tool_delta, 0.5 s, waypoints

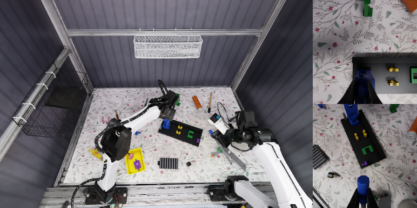R 289 683 354, -41 80 43, 72 0 69, 15. L 66 745 528, 19 86 47, 92 1 -38, 18. Camera 872, 0 78 63, 100 0 0

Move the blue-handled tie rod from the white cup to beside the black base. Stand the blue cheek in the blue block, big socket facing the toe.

R500490502502500498485 L502500499500501500482
